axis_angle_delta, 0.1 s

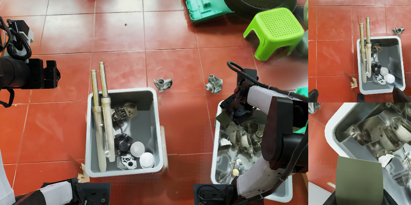R 314 -294 229, 13 -3 -99, -81 -59 -9, 51. L 278 296 561, 49 -1 -87, 2 -100 2, 92. Camera -26 4 1056, 43 0 -90, 1 -100 1

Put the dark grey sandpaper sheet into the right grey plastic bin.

right position: 0.4 -1.5 0.6; rotation: 0.17 -0.21 -0.96 15.1; gripper: 4.7
left position: 0.0 0.0 0.0; rotation: -0.05 -1.00 0.03 0.1
